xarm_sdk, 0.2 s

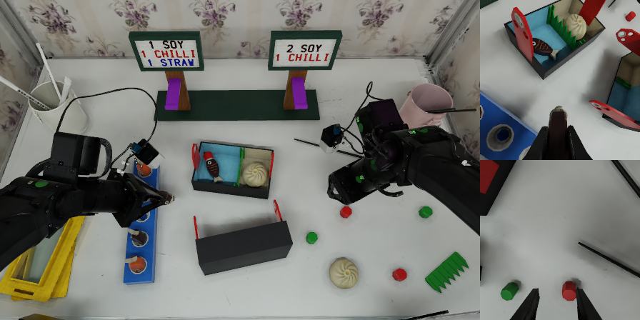R 297 -218 75, 16 21 -96, 49 -86 -11, 35. L 270 161 101, 29 -61 -74, -74 -63 24, 18. Camera 8 -9 717, 49 0 -87, 0 -100 0
right.set_servo_cartesian([297.3, -218.0, 75.0, -173.7, -14.0, 28.0])
right.set_gripper_position(352)
left.set_servo_cartesian([269.7, 160.7, 100.7, 161.9, -39.3, -37.8])
left.set_gripper_position(181)

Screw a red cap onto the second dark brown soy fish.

right.set_servo_cartesian([272.6, -243.4, 61.0, -179.7, -0.6, 34.9])
right.set_gripper_position(365)
left.set_servo_cartesian([269.6, 160.9, 101.0, 161.9, -39.3, -37.9])
left.set_gripper_position(123)
